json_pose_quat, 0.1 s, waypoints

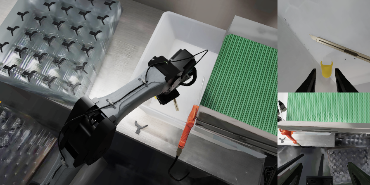R 273 -273 308, 46 1 -89, 0 -100 -1, 92. L 476 49 41, 22 7 -97, -58 -79 -19, 40. Camera 151 0 781, 36 15 -92, 38 -93 0
{"right": {"position": [0.273, -0.273, 0.308], "rotation": [0.004, -0.971, -0.001, -0.238], "gripper": 0.092}, "left": {"position": [0.476, 0.049, 0.041], "rotation": [0.069, -0.942, 0.314, -0.096], "gripper": 0.040}}

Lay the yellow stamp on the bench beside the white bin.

{"left": {"position": [0.474, 0.049, 0.029], "rotation": [0.074, -0.943, 0.310, -0.097]}}
